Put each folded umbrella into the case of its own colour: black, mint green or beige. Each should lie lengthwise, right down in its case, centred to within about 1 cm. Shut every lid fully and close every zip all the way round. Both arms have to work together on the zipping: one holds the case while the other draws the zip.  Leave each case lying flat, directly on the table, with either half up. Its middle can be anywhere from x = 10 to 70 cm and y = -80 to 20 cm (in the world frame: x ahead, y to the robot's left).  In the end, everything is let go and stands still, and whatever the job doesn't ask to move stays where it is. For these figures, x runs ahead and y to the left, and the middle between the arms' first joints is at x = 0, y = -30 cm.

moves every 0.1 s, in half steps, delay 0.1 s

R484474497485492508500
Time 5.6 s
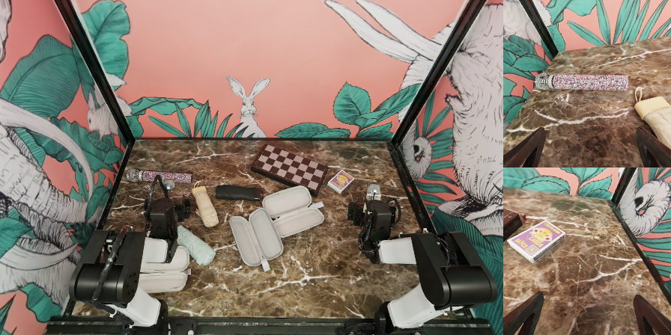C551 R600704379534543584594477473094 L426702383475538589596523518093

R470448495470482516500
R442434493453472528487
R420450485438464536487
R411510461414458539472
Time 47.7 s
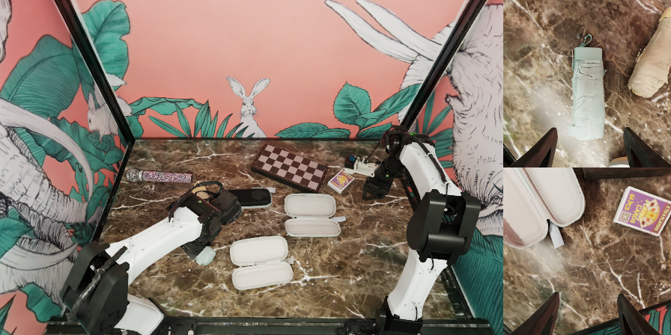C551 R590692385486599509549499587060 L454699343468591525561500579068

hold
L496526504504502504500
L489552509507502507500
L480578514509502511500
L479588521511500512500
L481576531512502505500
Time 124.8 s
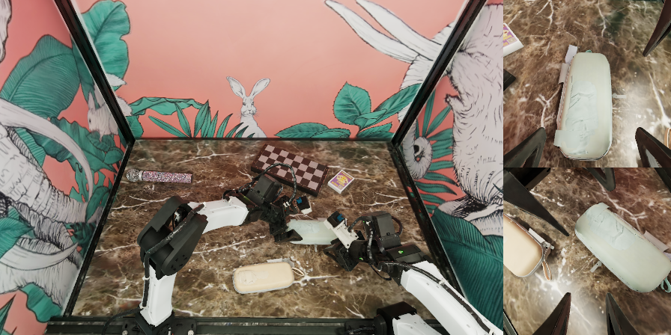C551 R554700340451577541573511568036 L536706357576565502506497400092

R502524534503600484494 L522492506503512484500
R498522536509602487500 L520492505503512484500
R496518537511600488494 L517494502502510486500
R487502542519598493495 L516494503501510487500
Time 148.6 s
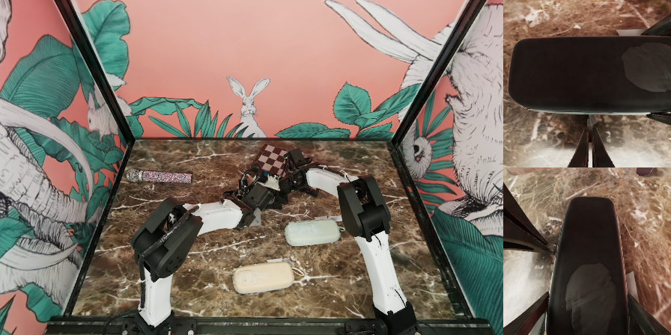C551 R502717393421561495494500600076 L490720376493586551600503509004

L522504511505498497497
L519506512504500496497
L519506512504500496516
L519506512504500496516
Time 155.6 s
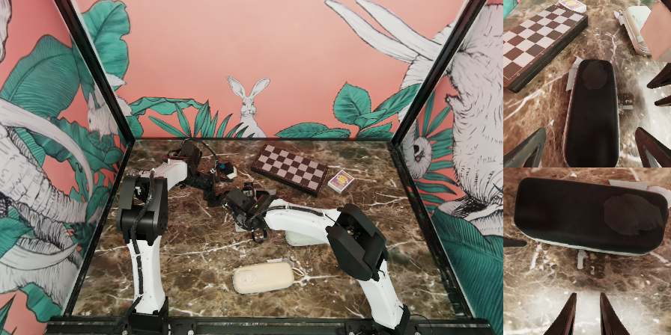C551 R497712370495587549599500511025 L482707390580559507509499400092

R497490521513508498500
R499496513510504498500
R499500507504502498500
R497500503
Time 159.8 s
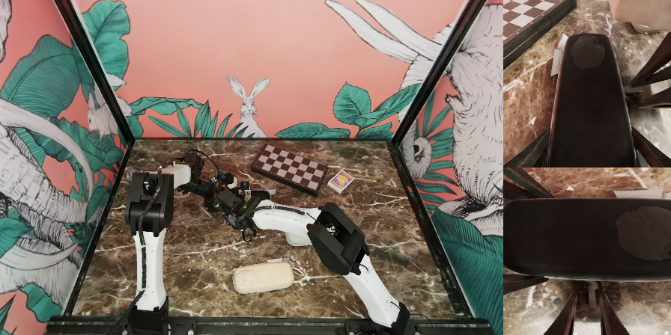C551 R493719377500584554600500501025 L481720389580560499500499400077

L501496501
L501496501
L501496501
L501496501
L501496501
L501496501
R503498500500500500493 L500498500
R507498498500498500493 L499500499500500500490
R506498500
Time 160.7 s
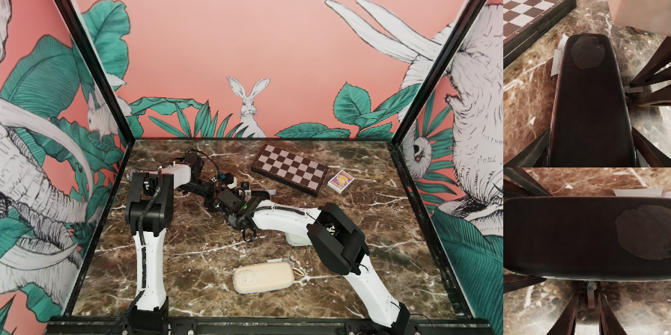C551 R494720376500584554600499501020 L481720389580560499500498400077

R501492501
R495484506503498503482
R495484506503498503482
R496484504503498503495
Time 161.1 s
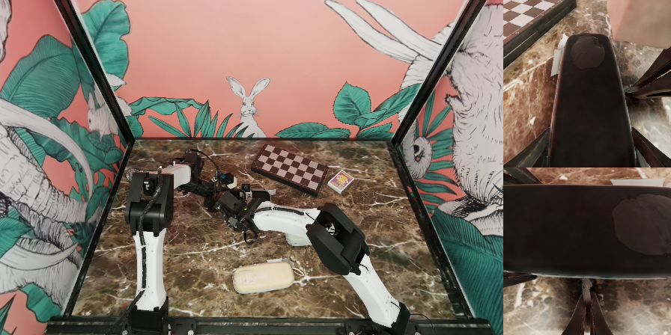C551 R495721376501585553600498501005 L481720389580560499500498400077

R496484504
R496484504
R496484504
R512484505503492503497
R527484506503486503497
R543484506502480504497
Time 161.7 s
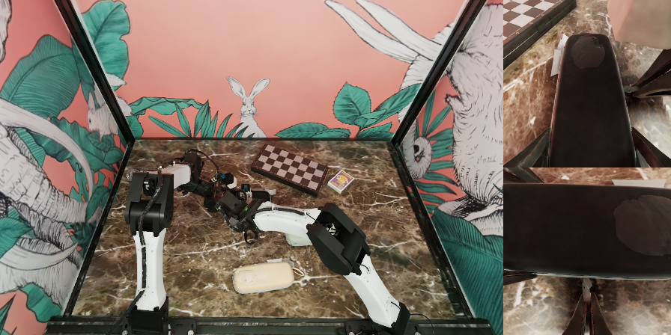C551 R495721376500584554600498504004 L481720389580560499500498400077

R551486508500476503497
R553486510500470503497 L496500502
R553486513502466504497 L495500503
R553488513503458503497 L495502503
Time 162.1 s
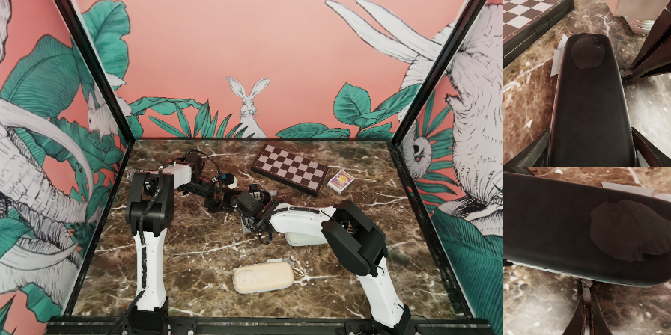C551 R501721376493584553599498517004 L482720388580560498499498400077

R547488513503454503497 L495502503
R543488515503444503497 L495502503
R538488515502436504497 L495502503
R532488518502428504497
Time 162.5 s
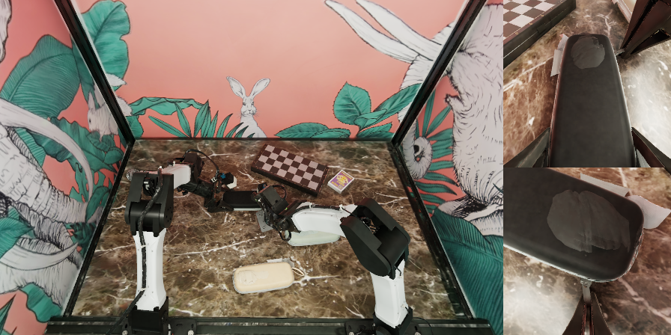C551 R512721378480585550592498539004 L481720389580560499501497400077

R524488518502424504497
R515488519502420504497
R510488519502416504497 L504502498
R507490522499416504497
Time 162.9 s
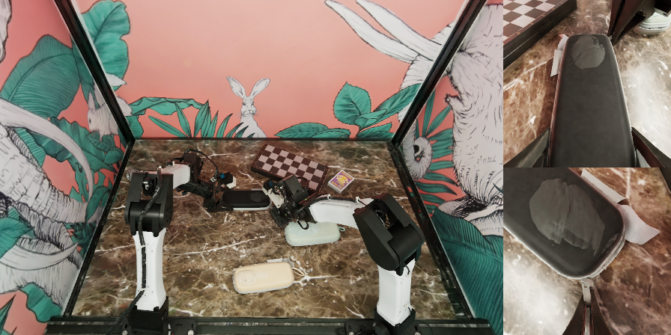C551 R518720383466585541574498567004 L481719389581559499500498400077

R502492528499416504497
R495498530498416506497 L496506499499500507490
R492500527495416506497 L496508499499500507490
R487500526495418506497 L496508496498500506490
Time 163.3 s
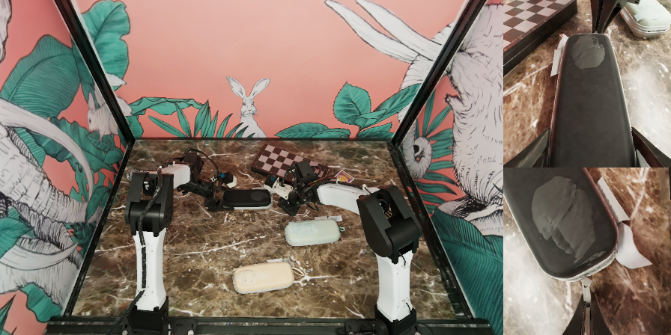C551 R520719390454585526544496590004 L482719389581558500500499400077

R486500528495420506497 L496506496498500506490
R484500524493424505497 L498506496498500506490
R481500521492426506497 L500506494
R477500514492440506497 L501504493
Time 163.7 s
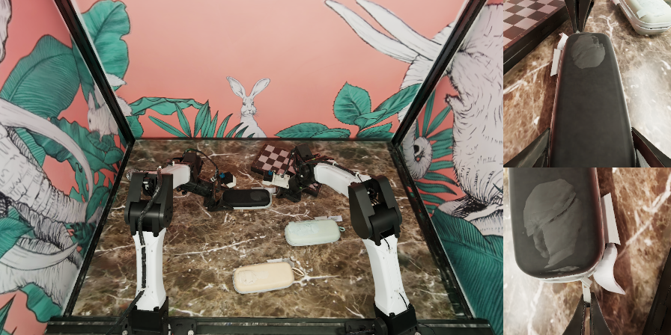C551 R518719398449585510513496599004 L481719390581559500501499400077

R475498504489454506497 L501502493
R474498496489472506497 L501500493
R471496493489486506497 L501500493
R467496492491496508497 L500500494
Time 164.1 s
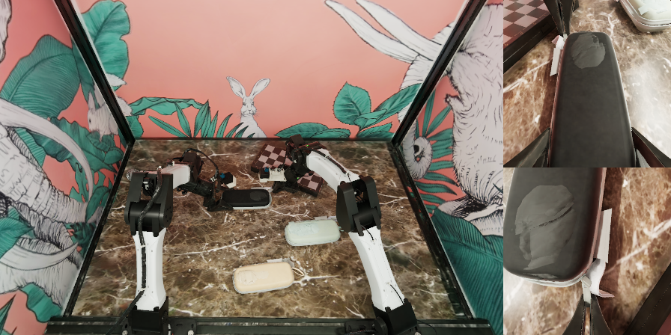C551 R515720403449586497487496599004 L481720390580560501501500400077

R461496495491502508497 L500500494
R469496496491502508497 L500500494
R470498495492502509497
R474498493492502509497
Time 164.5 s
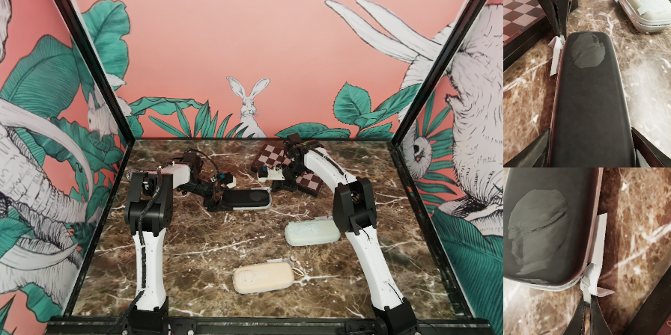C551 R513720404450586496486497599004 L481720390580560500501499400077

R475496491492502509497
R477496493492502509497
R477496493494502510497
R478496494494502510497
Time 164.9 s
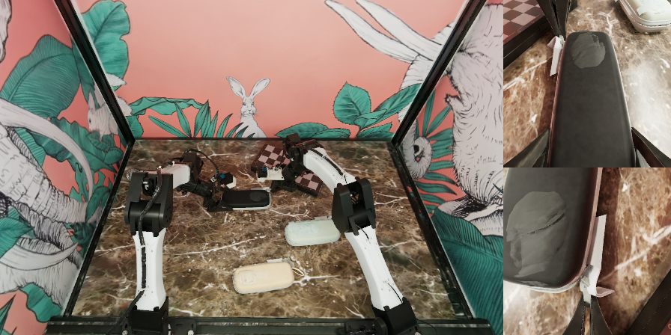C551 R513720404450586495487498599004 L481720389580560500501498400077

R481496494495502509497
R481496494495500509497
R483494495496500507497
R486494495498498509497
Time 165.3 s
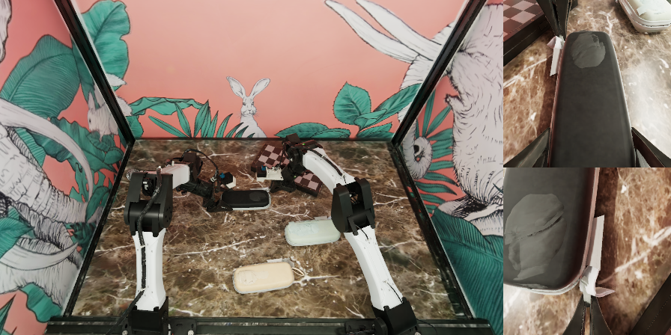C551 R512720404449586495488499599004 L480720389579561499502497400077

R487494494499498507497 L504500501
R488494495498498506497 L506500502
R488494495498498506497 L504500501
R488494495498498506497 L504500501
R490494494498498506497 L506500502
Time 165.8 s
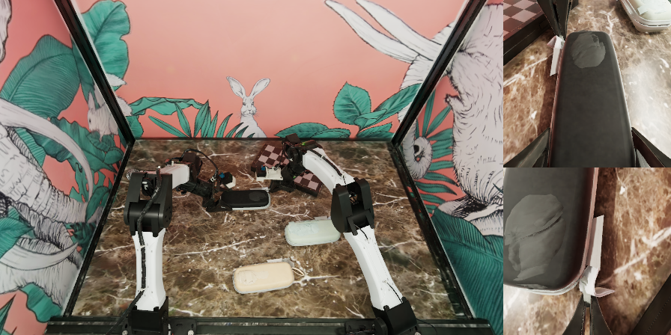C551 R512720404449586494489500599004 L480720389579561500502497400077

R490494494499498504497 L506500502
R491494495 L506500502
R491494495 L506500502
R491494495 L506500502
R491494495 L506500502
R493494496 L506500502
R493496496 L504500501
R493496496 L504500501
R493496496 L506500502
R493496496 L506500502
R493496496 L506500502
R493496496 L506500502
R493496496 L506500502
R494496498 L506500502
R494496498 L506500502
R494496498 L507500501
R497500500 L506500502
R501502501 L506500502
L507500501
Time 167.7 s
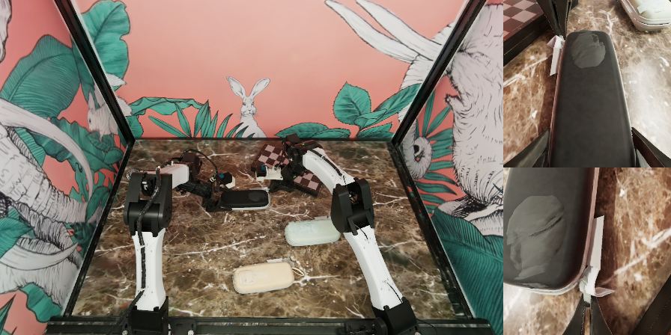C551 R512720404448585494489500599004 L480720389579561500502498400077

L506500502
R500502500501498501514 L506500502
R500502500501498501510 L507500501
R501504501501498501507 L507500501
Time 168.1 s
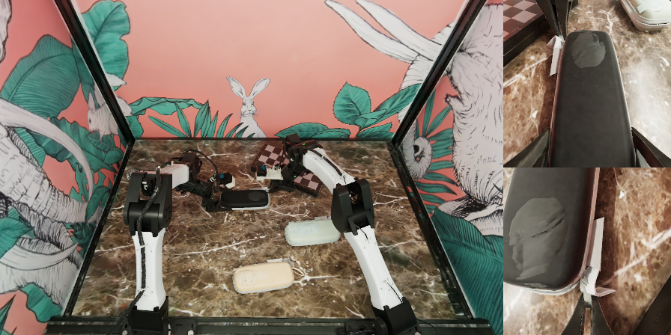C551 R511719404445583493488501599010 L480720389579561500501498400077

R511510502501500493500 L504500501
R511510502501500493500 L504500501
R511510502501500493500 L504500501
R524490503501500493500 L504500501
R536472505501500493500 L504498501
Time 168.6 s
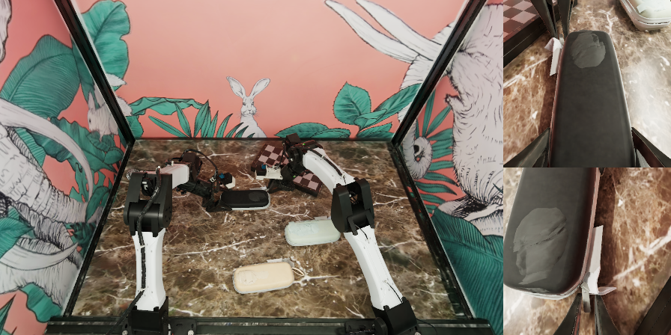C551 R510719404444582493488500599014 L480720389579561500501499400077

R544436502501504493500 L506498500499500499517
R551408500502508491500 L501500499499500499517
R575384491502514486500 L496500499496498499513
R598360480502520480500 L483500504496494499500
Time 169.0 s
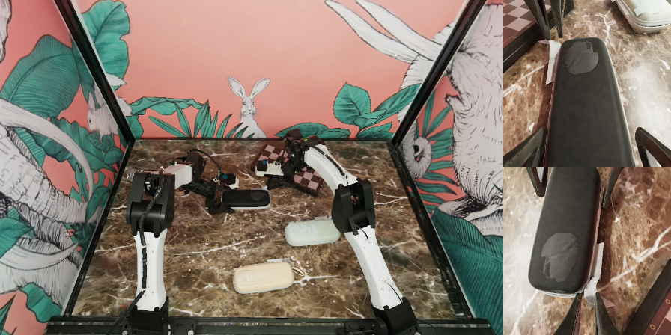C551 R509710402440580491486500599014 L483719389580560499498500400092

R634376461500540476510 L483502504496494502500
R668406446496562472510 L483502504496494502500
R692456435493576469515 L487502502
R693486458501580466510 L492502500
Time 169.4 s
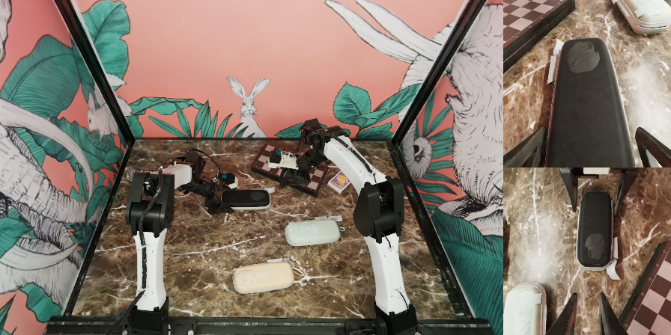C551 R522690391440580495499505600025 L482719389580560499500499400092

R692508465502582464515 L496478499
R692516462501582463511 L500452497
R694514456501582463515 L497424497
R695510449501582463510 L496394504
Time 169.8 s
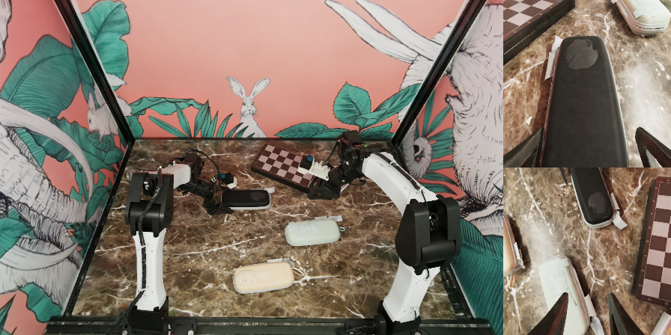C551 R545687380445583512532508594044 L481719388580560497501495400092

R686510451498578463513 L480358493510498501500
R675514447495572463508 L462334480510498501500
R633520468492554466505 L435356456503478511495
R597524482493538469500 L417388442497460521495
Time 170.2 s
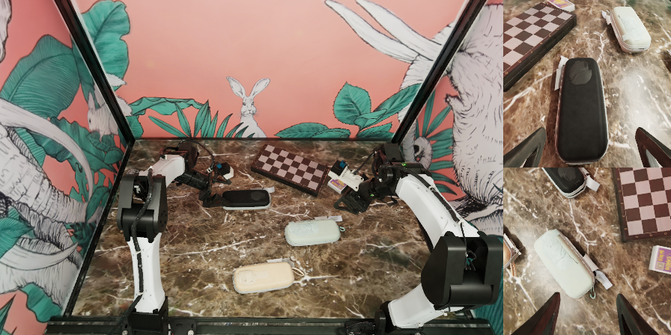C551 R564684372454584527557506582059 L479706387580560498502494400092

R572528492491526471500 L398434419488440532489
R563528489491520474500 L383464417484428539492
R562528491491520474500 L370482424484420545488
R562528491491518474500 L363486431486416546492
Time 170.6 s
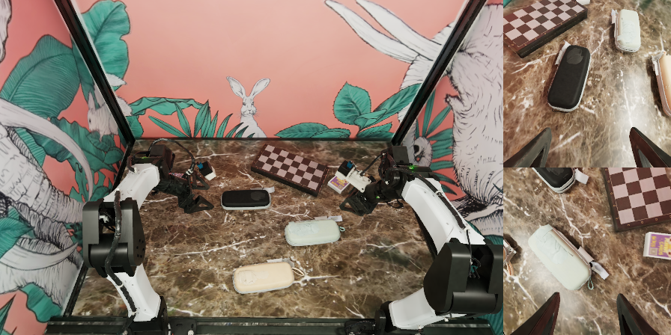C551 R569684371458585530564505577059 L465692374572568512527489404080

R555524493493516475500 L359488430486414549489
R548516494496514478500 L354490426484414550493
R535512494496510480500 L363492426484418548490
R525508496498506485500 L368494425483424543493
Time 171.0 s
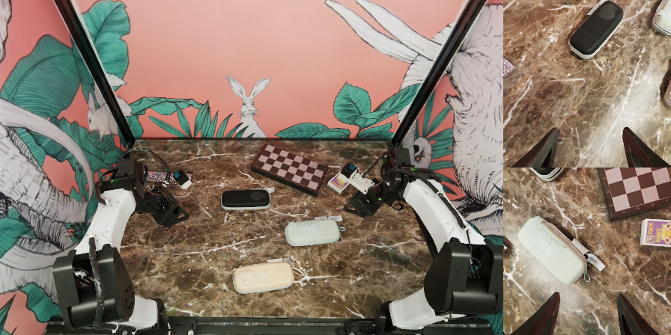C551 R573687370464588530568503573059 L442689360544584532569491428065

R518506498499504489500 L409498449486448533500
R511504499498502493500 L445500472491470525500
R506502500 L472502489497486516500
L481498497499492513500
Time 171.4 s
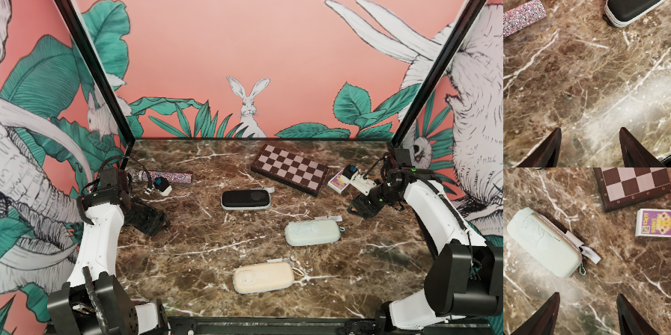C551 R576688370470591530570500571059 L430689353525591534586496449060

L486496498503496511500
R497498503 L486494501503498511500
R497498503 L490492502505498510500
R497498503 L493492505505500507500
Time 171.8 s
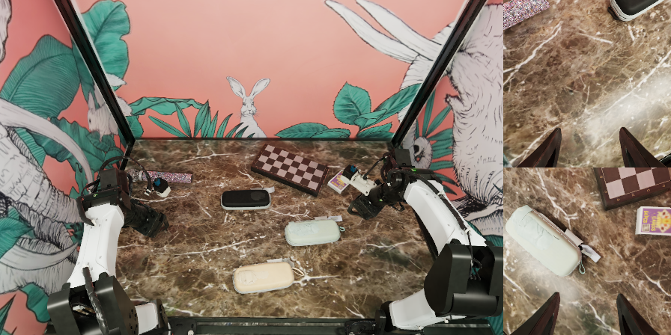C551 R576688370471591530570499571059 L429690352521592533587497451060

R497498503 L496494504504500504500
R497498503 L498496506
R497498503 L500498506
R497498503 L502498504
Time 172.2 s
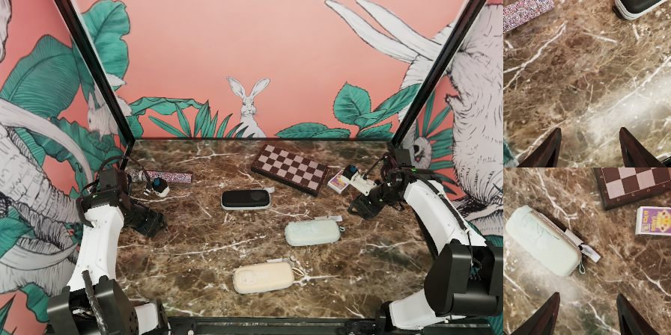C551 R576688370471591530570499571059 L428689352519592534587500451060

hold
R499498501
hold
hold
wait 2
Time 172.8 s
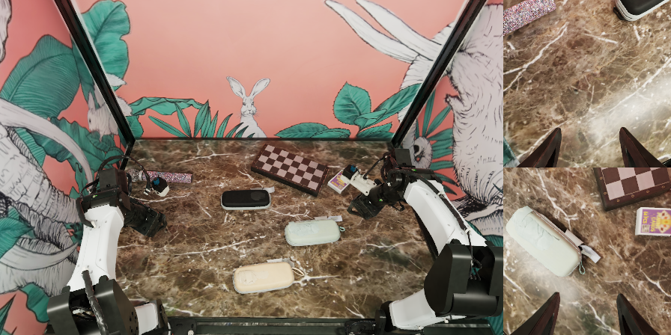C551 R576688370471591530570499571059 L428689352519592535587501451060

hold
hold
hold
hold
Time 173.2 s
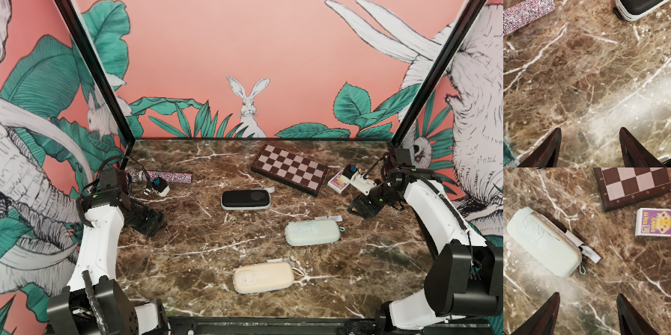C551 R576687370470591530570500571059 L428689352519592535587501451060

hold
hold
hold
hold
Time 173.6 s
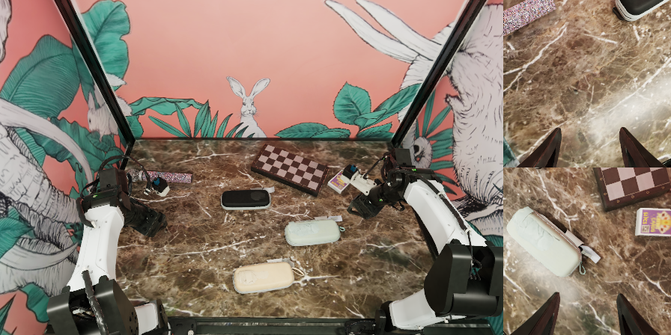C551 R576687370470591530570500571059 L428689352519592535587501451060

hold
hold
hold
hold
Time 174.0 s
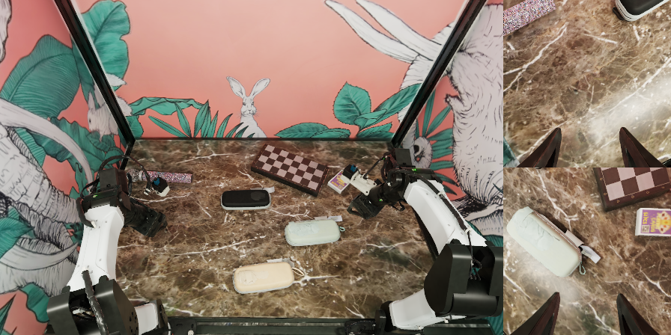C551 R576687370470591530570500571059 L428689352519592535587501451060

done
